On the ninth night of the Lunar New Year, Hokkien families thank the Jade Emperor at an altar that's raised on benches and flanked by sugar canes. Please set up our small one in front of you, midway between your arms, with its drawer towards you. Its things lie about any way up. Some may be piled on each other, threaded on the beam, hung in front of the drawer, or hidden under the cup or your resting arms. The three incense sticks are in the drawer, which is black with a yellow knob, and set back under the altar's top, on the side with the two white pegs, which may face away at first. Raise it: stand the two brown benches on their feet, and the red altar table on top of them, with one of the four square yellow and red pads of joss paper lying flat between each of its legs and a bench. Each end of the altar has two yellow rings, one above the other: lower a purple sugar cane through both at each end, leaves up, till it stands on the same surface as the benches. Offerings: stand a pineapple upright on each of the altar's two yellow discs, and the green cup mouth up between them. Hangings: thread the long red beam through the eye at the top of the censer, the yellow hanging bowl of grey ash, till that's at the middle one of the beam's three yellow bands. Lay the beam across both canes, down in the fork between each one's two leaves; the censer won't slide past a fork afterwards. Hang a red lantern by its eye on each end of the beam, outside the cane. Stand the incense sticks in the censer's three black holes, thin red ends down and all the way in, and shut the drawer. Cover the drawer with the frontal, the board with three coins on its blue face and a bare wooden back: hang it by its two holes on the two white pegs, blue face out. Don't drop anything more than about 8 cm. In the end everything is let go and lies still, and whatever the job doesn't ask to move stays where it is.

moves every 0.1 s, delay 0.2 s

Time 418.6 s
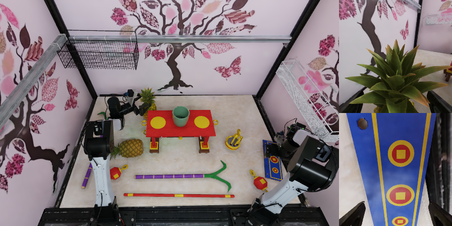C550 R637714350504600506596498473091 L466677425584499554554501416091

R493508486494500504500 L507516507495501500500
R493509486494500504500 L507516507496501500500
R493510486494500504500 L507516506496501500500
R493509485494500504500 L506515505496501500500
R492508485494500504500 L504515504496501500500
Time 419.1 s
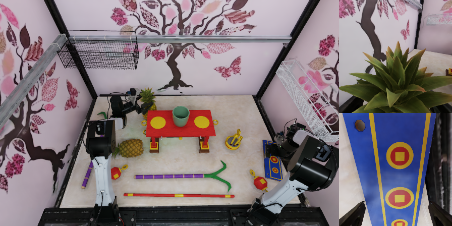C550 R637715350504600506596498473091 L469677427584499554554500416091

R492507485494500504500 L502515503496501500500
R493507485494500504500 L501514503497501500500
R493506485494500504500 L501514503497501500500
R493506485494500504500 L501515503497501500500
R492506485494500504500 L501514503497501500500
R493506485494500504500 L501514502497501500500
R493506485494500504500 L501513502497501500500
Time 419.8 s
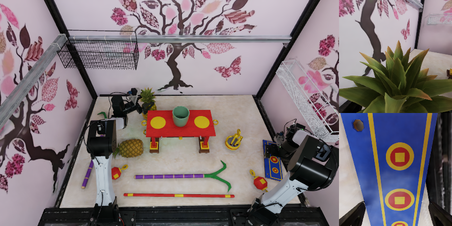C550 R637716350504600506596498473091 L469678427584499554554499416091

R493506485494500504500 L501513502497501500500
R492506485494500504500 L501513502497501500500
R492506485494500504500 L501513502497502500500
R493506486494500504500 L501513502497502500500
R494505487495500504500 L501512501497502500500
R494505487495500504500 L501510500497502500500
R494504488495500504500 L501509500
R494504488495500504500 L501509500
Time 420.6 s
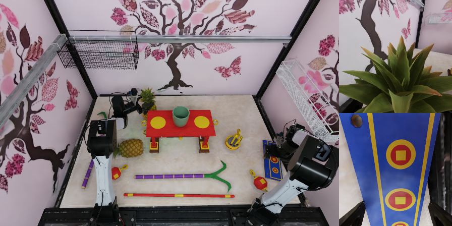C550 R637716350504600505596498473091 L469679428584499555555499416091

R493504488495500504500 L501508500
R493503488495500504500 L501508500
R494503488495500503500 L501508500
R494503488495500503500 L501507500
R494503488495500503500 L501506500
R494503488495500504500 L501506500
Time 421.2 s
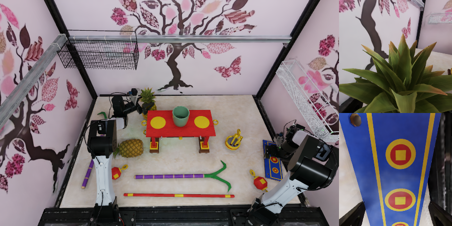C550 R637717349503600505596498473091 L469679428584500555555498416091

R493503488495500504500 L501506500
R494503490496500503500 L501506500
R495503491497500503500 L501506500
R495503491497500503500 L501506499
R495502491497500503500 L501504499
R495502492497500502500
R495502492497500502500
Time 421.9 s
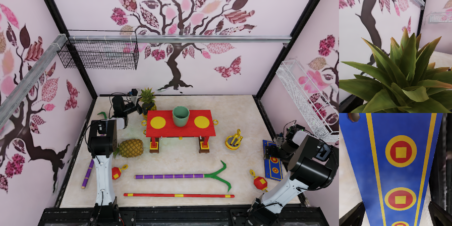C550 R636717349503600504596498473091 L469681428584501554554497416091

R495502492497500502500
R495501493497500502500
R495501493497500502500
R496501494497500502500
R496501494498500502500
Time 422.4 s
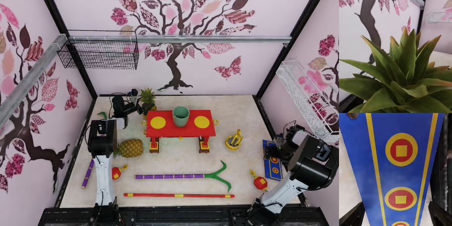C550 R636717348503600504596499473091 L469681428584501554554497416091

R497501495
R497501495
R497501495
R497501495
R497501495
R497501495498500502460 L500499500500499500460
R497500496498500502460 L500500500500499500460
R498500497498500501460 L500499500500500500460
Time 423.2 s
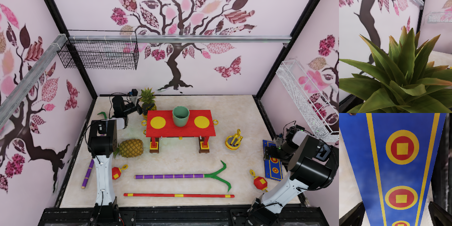C550 R636717348502600503596499473083 L469681428584501554554497416072

R498500497498500501460 L500500500500500500460
R498500497498500501460 L500500500500499500460
R498500497 L500499500500499500462
R498500497 L500499500500499500462
R498500497 L500499500500500500462
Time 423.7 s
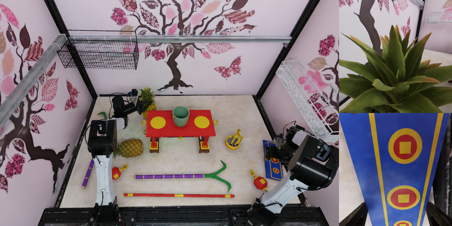C550 R636717348502600503596499473083 L469681428584501554553497416039

R499500497
R499500497
R499500497
R499500497
R499500498
R499500498
R499500498
R499501498
